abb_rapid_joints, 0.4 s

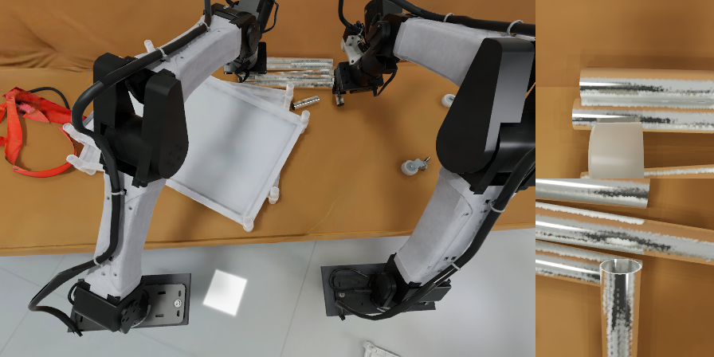R joints 0 122 92 -40 -3 -8, 487 -239 48, 35 6 -93, 15 -99 -1, 50. L joints -26 144 127 -43 -14 -23, 561 20 54, 55 1 -84, 1 -100 0, 58. Camera 43 3 567, 36 -5 -93, -5 -100 4
T_ROB_R: MoveAbsJ [0.1,122.1,92.0,-39.7,-2.7,-7.7], vmax, fine, tool0;
T_ROB_R: g_MoveTo 49.6;
T_ROB_L: MoveAbsJ [-26.1,144.4,126.7,-42.8,-13.7,-22.7], vmax, fine, tool0;
T_ROB_L: g_MoveTo 58.2;

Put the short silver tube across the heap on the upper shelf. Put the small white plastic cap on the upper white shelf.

T_ROB_R: MoveAbsJ [0.2,125.1,91.7,-36.4,-2.5,-6.9], vmax, fine, tool0;
T_ROB_R: g_MoveTo 48.6;
T_ROB_L: MoveAbsJ [-25.1,148.4,130.9,-42.5,-13.5,-22.2], vmax, fine, tool0;
T_ROB_L: g_MoveTo 56.7;
